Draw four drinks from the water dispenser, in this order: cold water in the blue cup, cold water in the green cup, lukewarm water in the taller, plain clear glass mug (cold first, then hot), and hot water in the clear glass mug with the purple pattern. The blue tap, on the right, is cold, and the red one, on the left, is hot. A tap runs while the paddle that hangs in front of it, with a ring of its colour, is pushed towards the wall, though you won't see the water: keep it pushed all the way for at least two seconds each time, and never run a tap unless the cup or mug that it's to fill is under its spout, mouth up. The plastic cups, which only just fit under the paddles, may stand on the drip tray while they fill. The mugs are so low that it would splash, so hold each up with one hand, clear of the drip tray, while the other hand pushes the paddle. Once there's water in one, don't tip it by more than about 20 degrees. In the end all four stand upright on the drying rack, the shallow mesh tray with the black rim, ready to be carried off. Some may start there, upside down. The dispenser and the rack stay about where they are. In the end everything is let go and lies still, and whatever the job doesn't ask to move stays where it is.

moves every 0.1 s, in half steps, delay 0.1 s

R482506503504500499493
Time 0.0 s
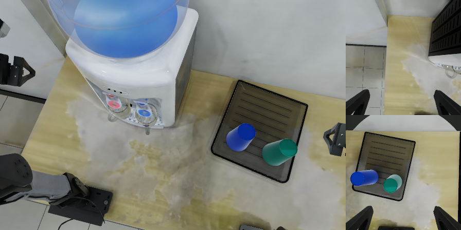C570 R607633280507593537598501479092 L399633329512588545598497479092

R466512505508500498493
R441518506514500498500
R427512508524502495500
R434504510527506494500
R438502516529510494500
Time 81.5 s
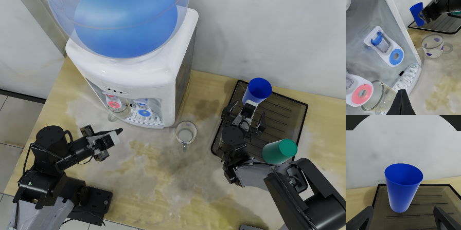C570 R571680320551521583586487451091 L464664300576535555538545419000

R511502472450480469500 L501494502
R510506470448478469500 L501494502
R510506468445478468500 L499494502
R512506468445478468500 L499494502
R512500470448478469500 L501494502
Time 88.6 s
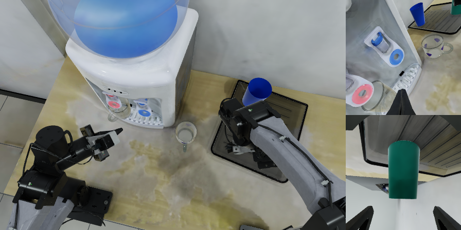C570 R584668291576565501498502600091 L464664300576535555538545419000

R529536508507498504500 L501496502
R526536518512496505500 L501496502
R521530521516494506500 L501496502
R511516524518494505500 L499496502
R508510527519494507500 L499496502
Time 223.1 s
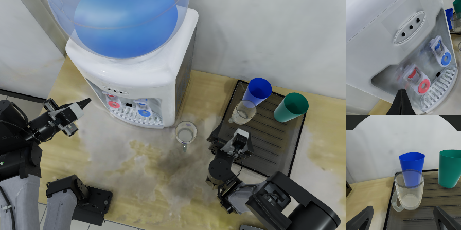C570 R555683302538516591591509460091 L446643315571522567547556432000

R470486444497496497500
R472490446495496495500
R469492440494494493500
R453486430494488493500
R470490444496494493500
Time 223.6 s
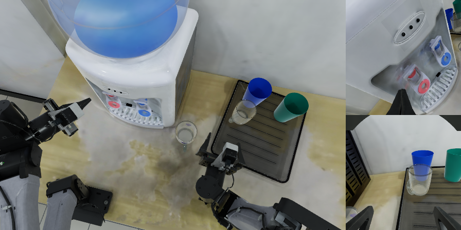C570 R543680291526517595595510472091 L446643315571522567547556432000

R470498452495496491500
R460500453497494490500
R437492447498488492500
R456488461500492494500
R458498477500494492500
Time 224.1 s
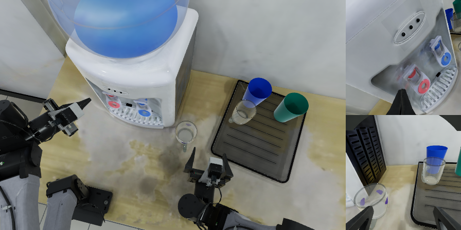C570 R532681282516520597598507483091 L446643315571522567547556432000

R454512484499494490500
R442516487499492490500
R442522492499490490500
R450520500500492492500
R451516503501492496500
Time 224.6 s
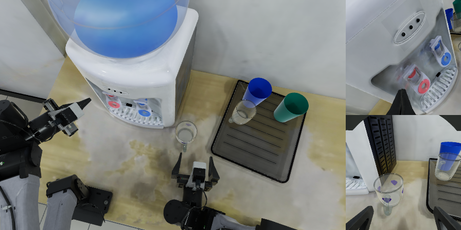C570 R524686282512521597599501488091 L446643315571522567547556432000

R457504502499492498500
R467498507500494500500
R475496513
R480500516
R482500516
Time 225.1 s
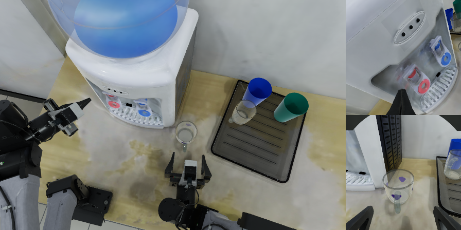C570 R519689283508522597600501491091 L446643315571522567547556432000

R485496519
R487496518500500500500
R487496518
R490496515
R491496511
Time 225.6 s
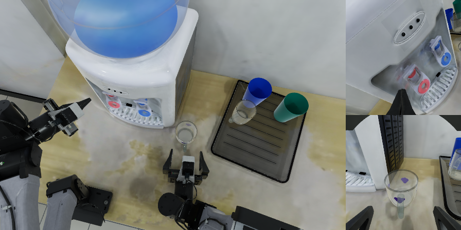C570 R518690286508522597600501491091 L446643315571522567547556432000

R491496507
R491494505
R493494504
R493494504
R492494502
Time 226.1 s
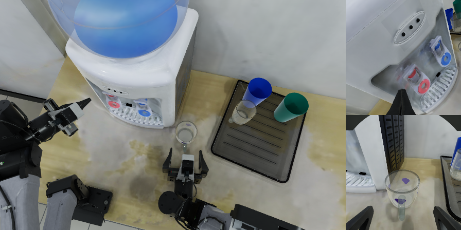C570 R517690287508522597600502492091 L446643315571522567547556432000

R492494502
R492494502
R494494502
R494494502
R496496501
R498498501
R498498501
R498498501
R498496501
R496498501
R498498501
hold
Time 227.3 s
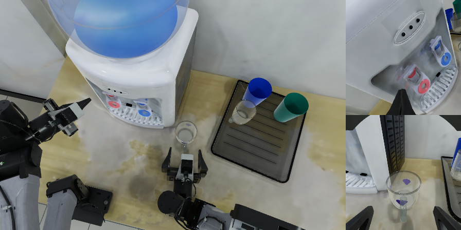C570 R517689287507522597600502492091 L446643315571522567547556432000

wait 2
R502502516499502496500
R503506532499506498500
R505510546499506498500
R503512549
R501508548
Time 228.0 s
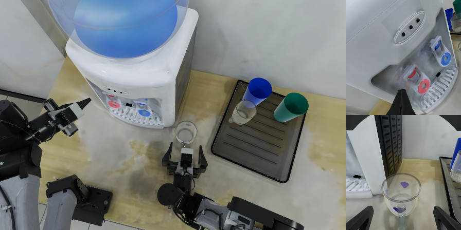C570 R518691292512523597599500488091 L446643315571522567547556432000

R496504543
R492498531
R491498526501496504500
R490498524
R492500523
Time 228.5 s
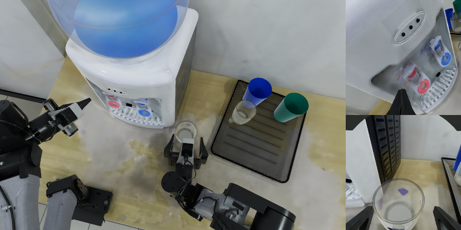C570 R519693299513523597599499487091 L446643315571522567547556432000

R494502523
R494500516
R494500516
R494498516
R494498516
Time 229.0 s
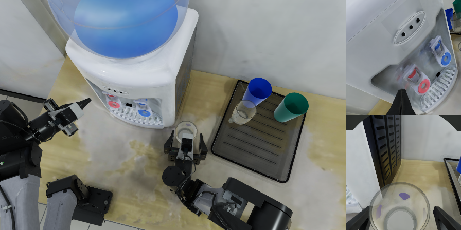C570 R519694303512523596599499488091 L446643315571522567547556432000

R495498512
R494496508
R495496504
R495496504
R495496504
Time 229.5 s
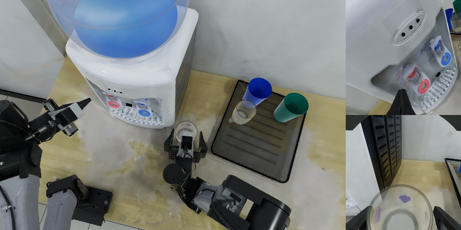C570 R519694304512523596599499488091 L446643315571522567547556432000

R495496504
R495496504
R495496504
R497496503
hold
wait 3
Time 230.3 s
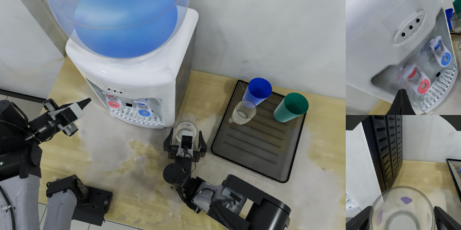C570 R518694305511523597599500489091 L446643315571522567547556432000

R500500500501500502461 L509490493498498507500
R500500500500500500461 L517480487497496511500
R500502500500500500480 L526462480497492519500
R500502500500500500481 L526446480497486528500
R500500500500500500481 L518448484497482528500
